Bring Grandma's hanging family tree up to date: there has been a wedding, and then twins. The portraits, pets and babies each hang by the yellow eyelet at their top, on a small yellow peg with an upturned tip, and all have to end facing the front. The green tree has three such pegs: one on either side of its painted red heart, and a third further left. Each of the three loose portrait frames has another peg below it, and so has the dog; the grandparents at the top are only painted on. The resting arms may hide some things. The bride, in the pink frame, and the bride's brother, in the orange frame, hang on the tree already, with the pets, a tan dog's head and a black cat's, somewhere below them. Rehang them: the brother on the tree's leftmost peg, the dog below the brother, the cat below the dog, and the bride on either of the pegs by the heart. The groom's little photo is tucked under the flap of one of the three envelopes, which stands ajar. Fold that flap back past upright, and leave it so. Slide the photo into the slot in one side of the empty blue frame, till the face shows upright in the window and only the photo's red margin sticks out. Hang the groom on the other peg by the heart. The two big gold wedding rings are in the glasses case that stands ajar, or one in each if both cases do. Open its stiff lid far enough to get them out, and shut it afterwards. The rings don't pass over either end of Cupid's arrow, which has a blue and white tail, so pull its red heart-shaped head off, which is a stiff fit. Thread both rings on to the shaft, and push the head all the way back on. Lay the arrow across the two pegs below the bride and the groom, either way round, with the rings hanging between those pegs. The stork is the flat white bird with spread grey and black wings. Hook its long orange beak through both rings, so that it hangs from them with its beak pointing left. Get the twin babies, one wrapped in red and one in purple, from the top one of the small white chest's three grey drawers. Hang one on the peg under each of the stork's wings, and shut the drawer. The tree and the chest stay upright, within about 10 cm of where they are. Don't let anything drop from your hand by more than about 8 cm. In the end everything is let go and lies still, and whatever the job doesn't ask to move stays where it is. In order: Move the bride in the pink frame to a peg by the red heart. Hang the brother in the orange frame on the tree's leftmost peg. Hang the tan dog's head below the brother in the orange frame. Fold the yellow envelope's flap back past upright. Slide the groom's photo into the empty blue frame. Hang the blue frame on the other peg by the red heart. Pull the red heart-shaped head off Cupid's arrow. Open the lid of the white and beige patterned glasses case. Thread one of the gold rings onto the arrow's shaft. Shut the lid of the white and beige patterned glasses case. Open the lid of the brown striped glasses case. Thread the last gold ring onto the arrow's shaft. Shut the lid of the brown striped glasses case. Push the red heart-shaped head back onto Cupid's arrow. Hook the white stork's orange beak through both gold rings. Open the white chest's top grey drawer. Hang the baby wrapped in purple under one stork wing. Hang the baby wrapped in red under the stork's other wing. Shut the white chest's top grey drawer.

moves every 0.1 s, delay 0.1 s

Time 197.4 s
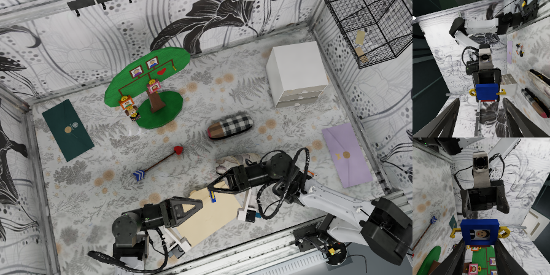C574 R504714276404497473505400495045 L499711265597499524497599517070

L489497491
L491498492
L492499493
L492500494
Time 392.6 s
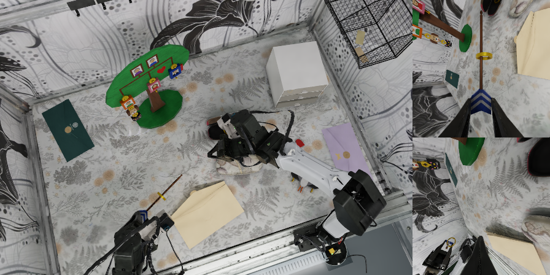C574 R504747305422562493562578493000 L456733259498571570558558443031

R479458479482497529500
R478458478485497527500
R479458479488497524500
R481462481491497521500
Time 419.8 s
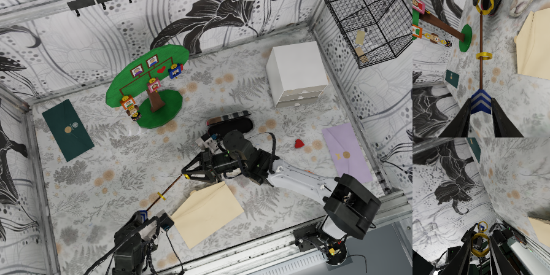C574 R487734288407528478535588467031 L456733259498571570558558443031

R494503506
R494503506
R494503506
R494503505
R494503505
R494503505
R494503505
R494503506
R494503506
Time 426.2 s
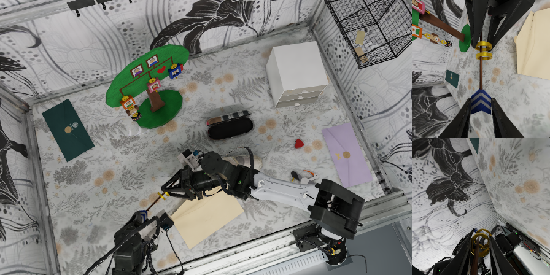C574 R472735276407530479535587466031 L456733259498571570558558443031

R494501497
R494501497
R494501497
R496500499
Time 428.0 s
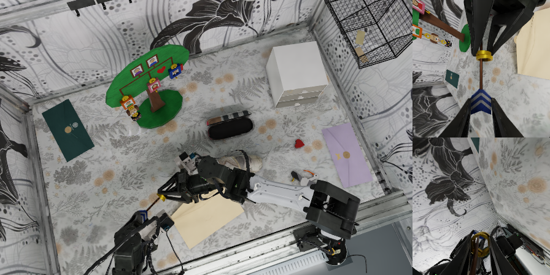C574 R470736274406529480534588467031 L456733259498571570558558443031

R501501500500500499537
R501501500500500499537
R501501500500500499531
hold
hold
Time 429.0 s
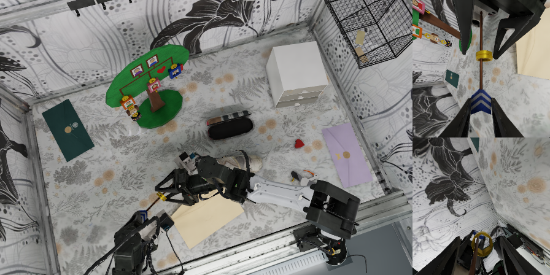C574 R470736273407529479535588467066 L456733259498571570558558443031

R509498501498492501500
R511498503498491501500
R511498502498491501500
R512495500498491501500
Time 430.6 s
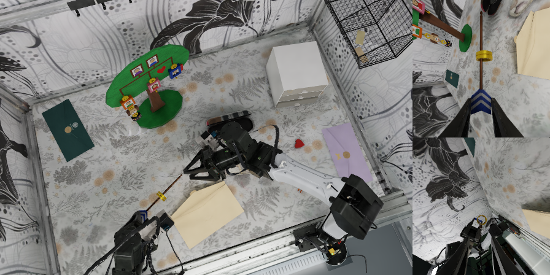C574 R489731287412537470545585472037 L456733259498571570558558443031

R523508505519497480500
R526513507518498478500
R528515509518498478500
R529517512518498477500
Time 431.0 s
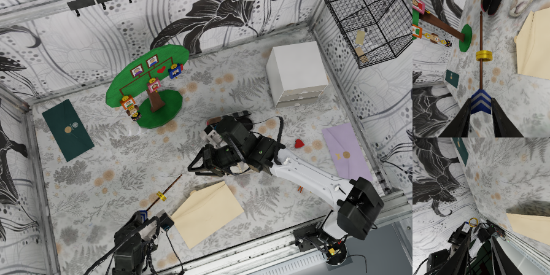C574 R493732290420556477559580487037 L456733259498571570558558443031

R530520515518498477500
R530521520518498476500
R531524523517499475500
R532525526517499475500
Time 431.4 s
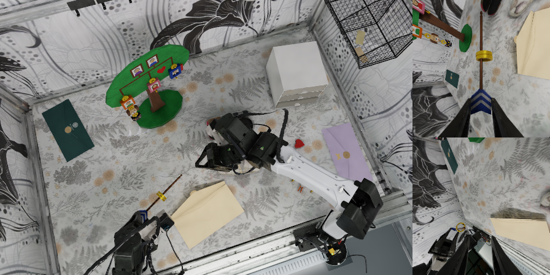C574 R499733294431571486572570500037 L456733259498571570558558443031

R535524529517499475500
R536522533517499475500
R536520535517500476500
R536520535517500476500
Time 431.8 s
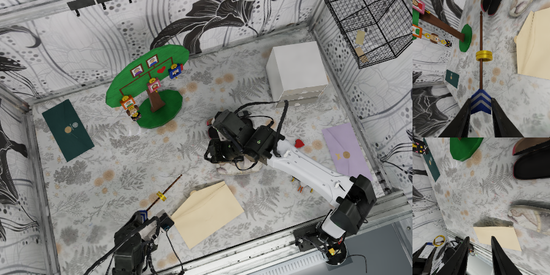C574 R507739303450586501586550513037 L456733259498571570558558443031

R537519534517499476500
R536518534517499476500
R533516532515499478500
R528512526512500482500
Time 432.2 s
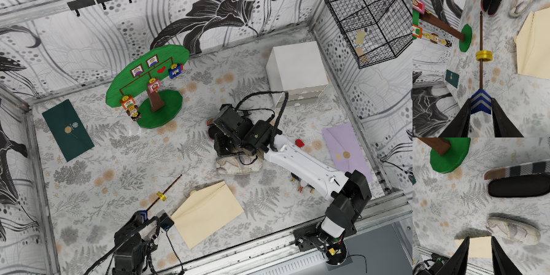C574 R515744312468593516594529520037 L456733259498571570558558443031

R525510522510500484500
R522508519509500486500
R520507517508500487500
R518507515506500489500
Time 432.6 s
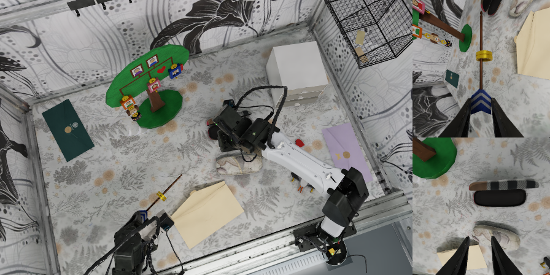C574 R519747318479594525596516523037 L456733259498571570558558443031

R517507513505501490500
R514506510503501492500
R513506509503501493500
R513507509503501493500
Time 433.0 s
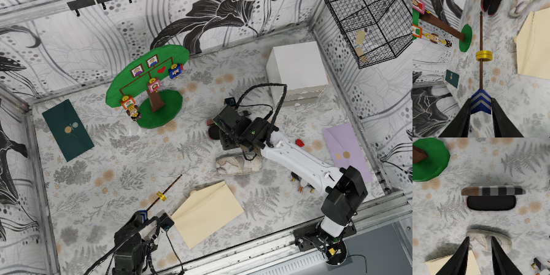C574 R523748321486594531597507524037 L456733259498571570558558443031

R513507510504501493500
R513508509503501493500
R511509507502501494500
R511509505500501495500
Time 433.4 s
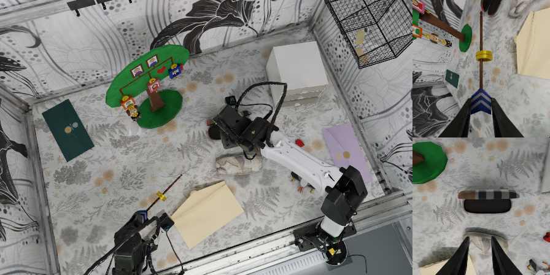C574 R524747323489593535597503524037 L456733259498571570558558443031

R510509503499501495500
R509509502499501496500
R508509502499500496500
R508508501499500496500
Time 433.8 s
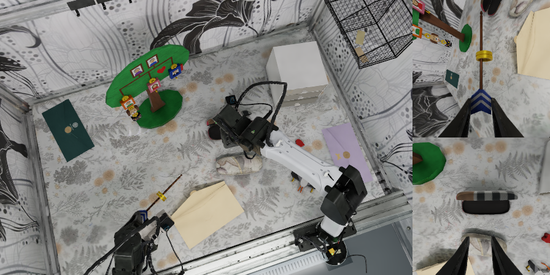C574 R524748324489593536597502524037 L456733259498571570558558443031

R508508501499501496500
R508508501499501496500
R508508501499501496500
R508508501499501496500
R508508501499501496500
R508508501499501497500
R508508501499501497500
R508509501499501497500
R508509500498501496500
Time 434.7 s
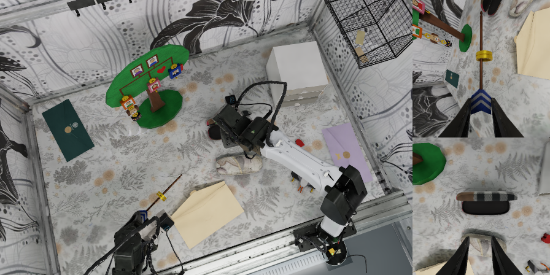C574 R524748324489593536597501524037 L456733259498571570558558443031

R509509500498501496500
R509508500498501496500
R509508500498501496500
R509508500498501496500
R509508500498501496500
R509508500498501496500
R508507500498501497500
R507506499499500497500
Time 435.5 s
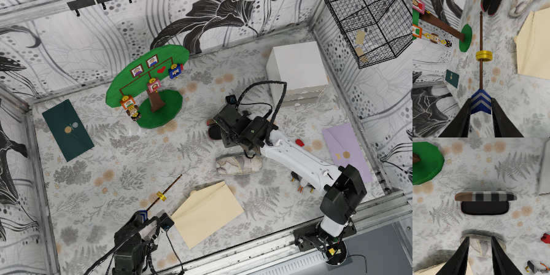C574 R525749325491593536597501524037 L456733259498571570558558443031

R504504498
R503503498
R502502498
R502502498
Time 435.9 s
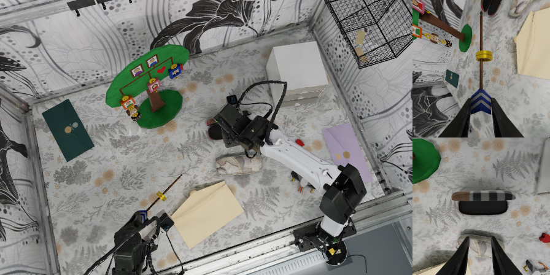C574 R526749325492593535597499524037 L456733259498571570558558443031

R500503507
R499504516
R496504528
R492501536
R490498537
R490497532
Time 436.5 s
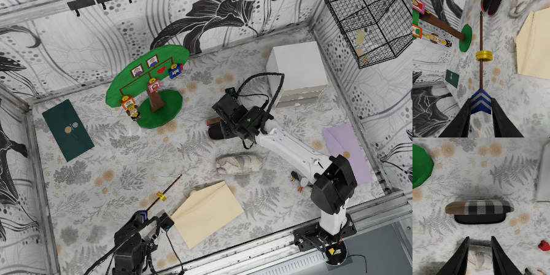C574 R525752334494593535597497522037 L456733259498571570558558443031

R492498521499497501500
R493501515499497501500
R494504511498497501500
R494505510
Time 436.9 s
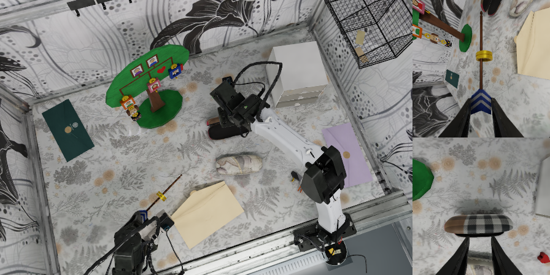C574 R524753342495593536597497523037 L456733259498571570558558443031

R494505509
R495502505
R495501503
R494501502500499503500
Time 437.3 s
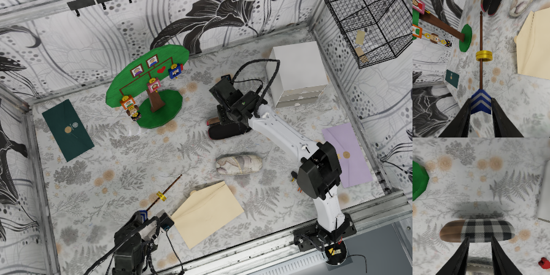C574 R523756345495594534597496524037 L456733259498571570558558443031

R494504502500499503500
R494507502500499503500
R495509502
R496508501
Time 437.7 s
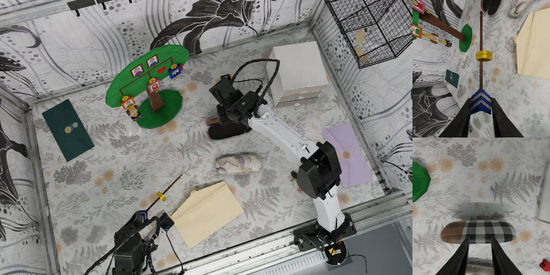C574 R523756345494594535597497524037 L456733259498571570558558443031

R496506500
R497504500
R497504499
R497503499
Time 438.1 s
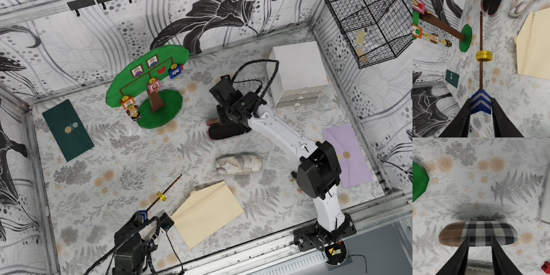C574 R523758345494594535597497524037 L456733259498571570558558443031

R497502500
R496502500
R496502500
R496502500
R496502500
R496502499
R497502500
R498502499
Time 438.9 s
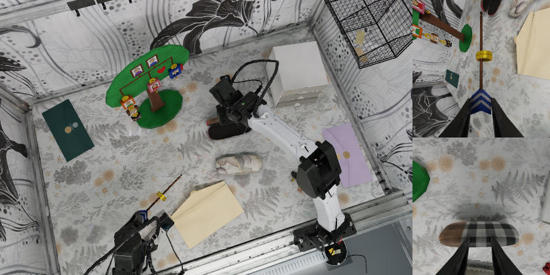C574 R522758345493594535597498525037 L456733259498571570558558443031

R499502499
R499502499
R499502499
R500502499
R500502499
R500502499
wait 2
R500507497
R501512494
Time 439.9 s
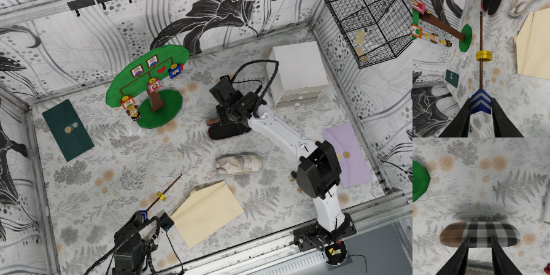C574 R522758345493594534597498525037 L456733259498571570558558443031

R502513490
R502510485
R504509479
R506512476
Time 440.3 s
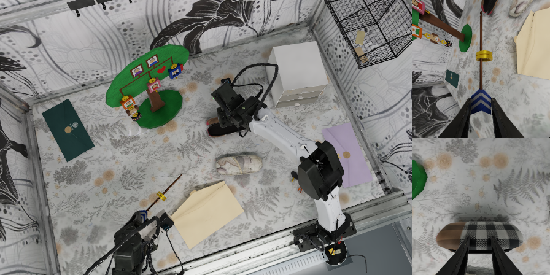C574 R523761345491593537597500525037 L456733259498571570558558443031

R506517475497501498500
R506521474496501498500
R505520479496502497500
R504522483496502498500
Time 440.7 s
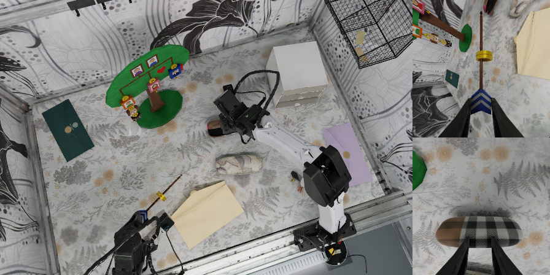C574 R524763340490592538597500526037 L456733259498571570558558443031

R502522489497502499500
R501522491
R498513496
R496506498
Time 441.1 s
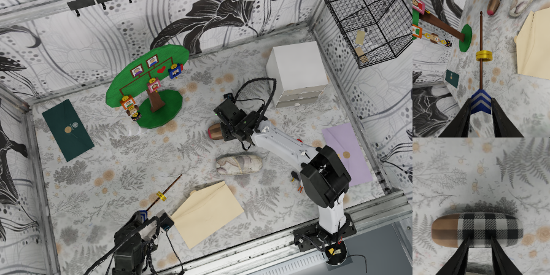C574 R526769335493594534597498526037 L456733259498571570558558443031

R496506499
R496509498
R496512498
R496512498
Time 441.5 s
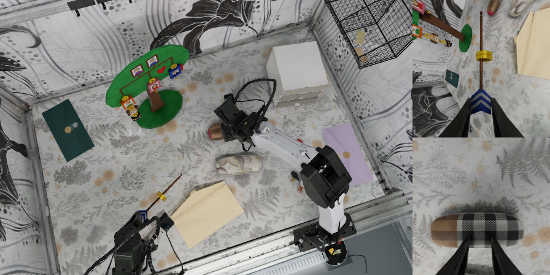C574 R526770335493594534597498526037 L456733259498571570558558443031

R497512498
R497512499
R497512499
R497512498
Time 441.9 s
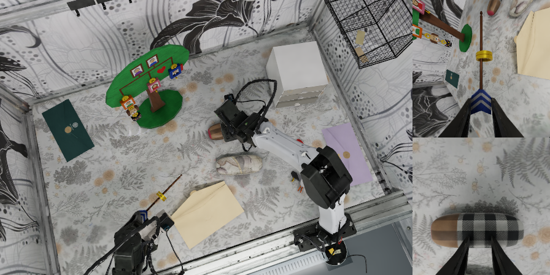C574 R526770335492593535597499526037 L456733259498571570558558443031

R496512498
R497512498
R497512499
R497512499
R498500499
R498488499
R499472499500501500500
R499456499
R513459498502494502516
R529469496503489503516
R534480494503489503509
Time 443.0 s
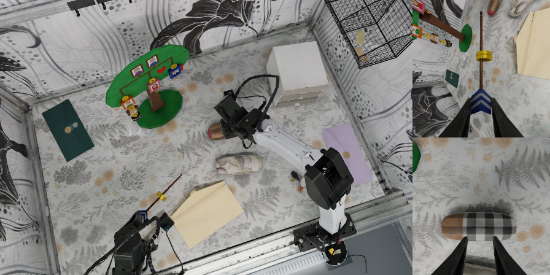C574 R527764335491594534596499528048 L456733259498571570558558443031

R534482498505487504500
R528483500507483506500
R532485498507481507500
R521483501507485507500
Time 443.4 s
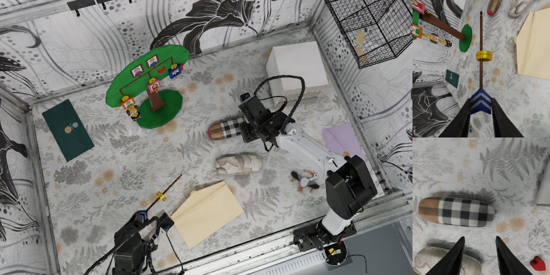C574 R542764333487594532593500538052 L456733259498571570558558443031

R520482502508484507500
R521484500508482507500
R530488495507480506500
R523486498507485506500
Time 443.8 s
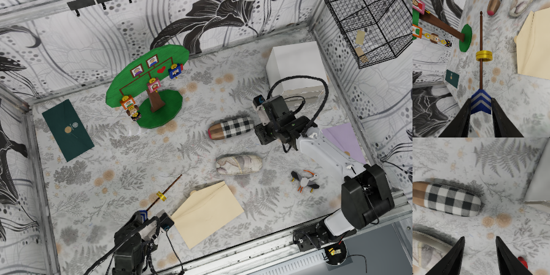C574 R553763332480593532587503549052 L456733259498571570558558443031

R521485498508483506500
R522487496508481506500
R529489493508479507500
R521488496507484505500
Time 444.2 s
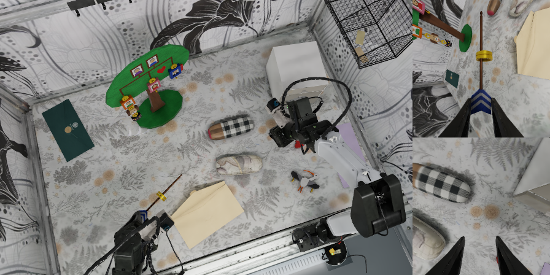C574 R563763331473591531581504558052 L456733259498571570558558443031

R519488494508481506500
R520489491508478506500
R524491488507478507500
R529491486507477506500
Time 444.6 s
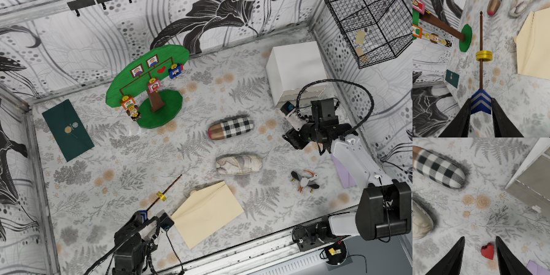C574 R574764330465589531573505568052 L456733259498571570558558443031

R526493482507474507500
R519493481506476506500
R516495479506475507500
R512497478504475507500
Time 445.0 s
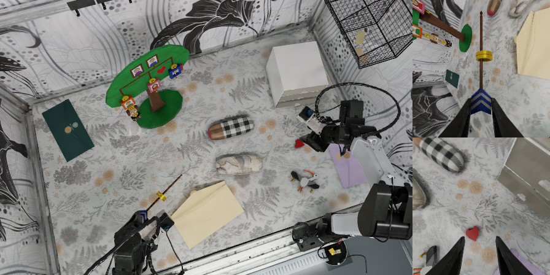C574 R588763328456585530560503580052 L456733259498571570558558443031

R510498479503476507500
R508498482504478507500
R503495486505480507500
R498494490504484506500
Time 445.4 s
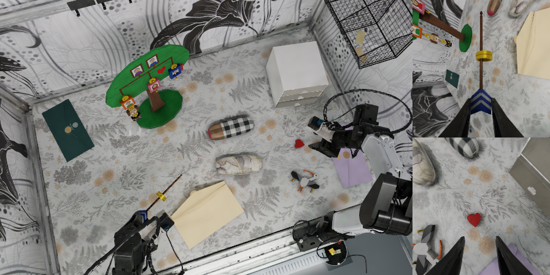C574 R595766323448583523543502590052 L456733259498571570558558443031

R493495494503488505500
R489495497502492505500
R488496499501495505500
R488498499500497505500
